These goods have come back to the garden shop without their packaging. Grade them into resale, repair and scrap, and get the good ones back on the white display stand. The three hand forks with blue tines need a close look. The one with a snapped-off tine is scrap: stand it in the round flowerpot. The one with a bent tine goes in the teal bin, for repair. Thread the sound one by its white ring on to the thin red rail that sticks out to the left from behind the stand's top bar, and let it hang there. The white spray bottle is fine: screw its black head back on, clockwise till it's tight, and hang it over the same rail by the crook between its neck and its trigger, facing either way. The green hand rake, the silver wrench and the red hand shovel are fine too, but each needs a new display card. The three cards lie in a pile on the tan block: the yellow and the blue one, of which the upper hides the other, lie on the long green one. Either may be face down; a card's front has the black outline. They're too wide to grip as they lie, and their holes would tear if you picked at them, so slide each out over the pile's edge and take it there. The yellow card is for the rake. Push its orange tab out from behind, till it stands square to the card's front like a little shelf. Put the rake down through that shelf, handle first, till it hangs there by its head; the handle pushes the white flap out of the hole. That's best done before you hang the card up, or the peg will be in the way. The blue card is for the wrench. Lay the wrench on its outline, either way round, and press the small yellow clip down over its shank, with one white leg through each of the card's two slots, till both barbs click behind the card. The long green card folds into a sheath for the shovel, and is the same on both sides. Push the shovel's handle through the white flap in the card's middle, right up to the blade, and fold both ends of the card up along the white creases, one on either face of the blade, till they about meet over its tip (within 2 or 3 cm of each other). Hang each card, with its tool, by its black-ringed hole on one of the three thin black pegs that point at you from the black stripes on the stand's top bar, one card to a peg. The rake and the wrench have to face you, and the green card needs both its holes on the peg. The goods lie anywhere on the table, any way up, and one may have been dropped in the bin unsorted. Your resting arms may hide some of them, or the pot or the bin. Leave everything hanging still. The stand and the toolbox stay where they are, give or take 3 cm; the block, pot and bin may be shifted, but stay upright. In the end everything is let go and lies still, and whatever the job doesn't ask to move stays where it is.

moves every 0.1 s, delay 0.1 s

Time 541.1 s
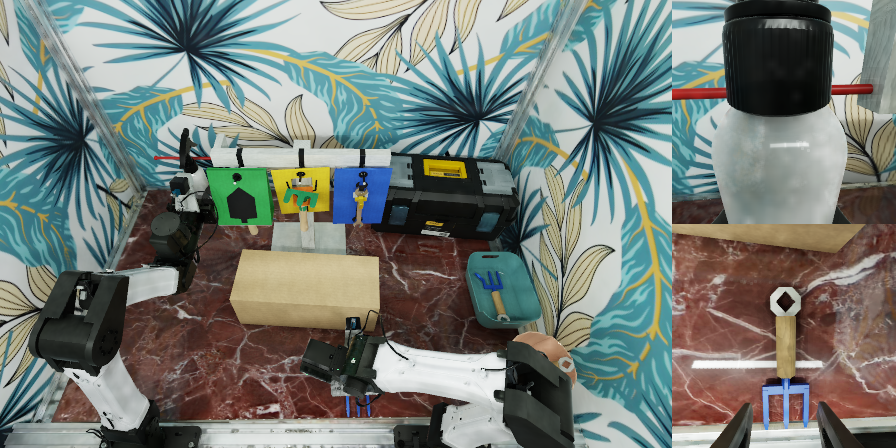C552 R513705307506596527600493504047 L420662414511488599599504489042

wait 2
L501505502
L502510504
L502513506500501499490
L502510507
L502503507503501499490
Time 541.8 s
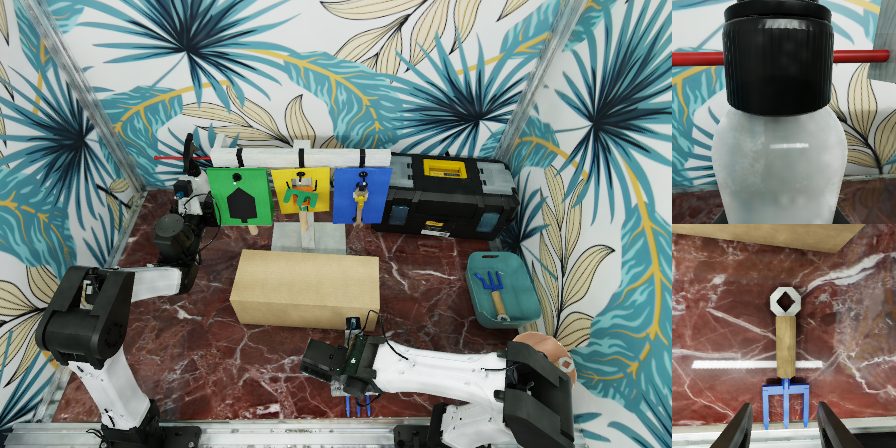C552 R513705307506596527600493504047 L420668415511491599599504489042

L502497507504501499490
L501495506505501499490
L501496505504502499490
L501498504504502499490
L502500503503502499490
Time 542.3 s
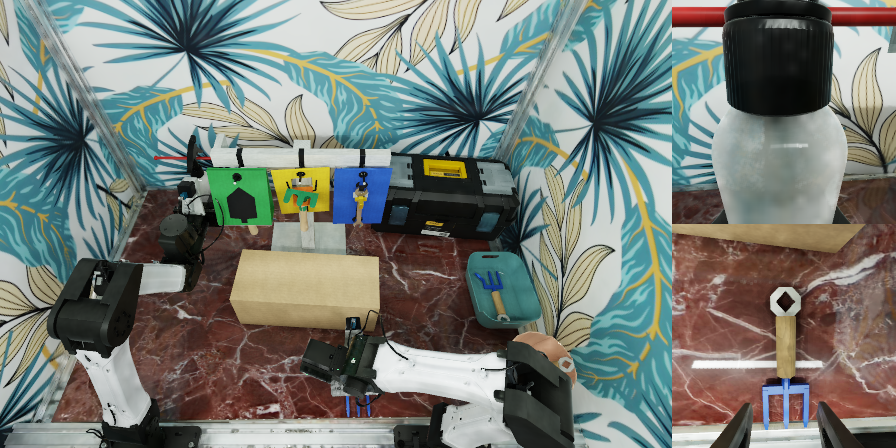C552 R513705307506596527600493504047 L420671418511491599599504490042

L503498503504502499490
L503498501503502499490
L503498500
L503498499
L503498499
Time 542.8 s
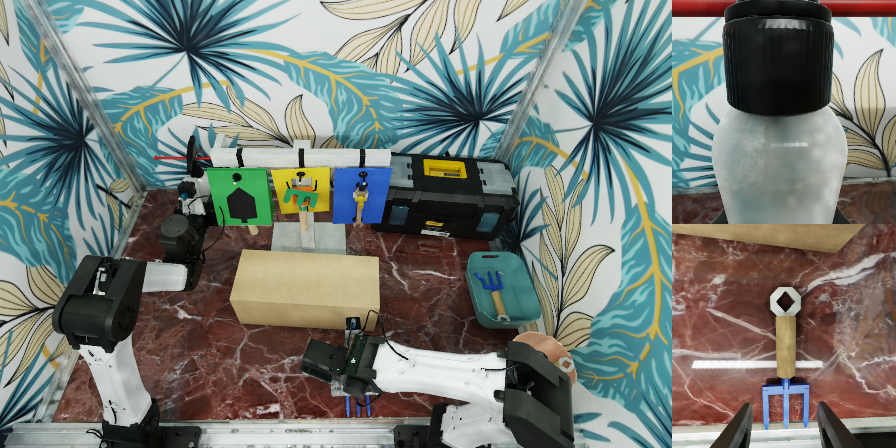C552 R513705307506596527600493504047 L420671419510489599599504490042

L503498499
L503498499
L503498499
L502499500
hold
hold
